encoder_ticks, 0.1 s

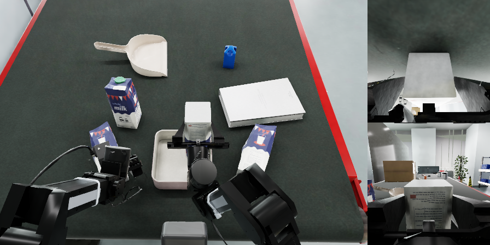R joints 35 136 66 86 34 171, 512 -14 177, 98 -1 19, -1 -100 -1, 67. L joints -9 108 51 2 -22 -28, 418 244 45, 58 27 -77, -43 91 0, 85. Camera -2 -1 853, 60 3 -80, 2 -100 -3
2449,3597,2802,3023,2440,3999,67,1940,3281,2624,2072,1800,1732,85

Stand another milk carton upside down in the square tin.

2449,3597,2802,3023,2440,3999,85,1940,3281,2624,2072,1800,1732,78
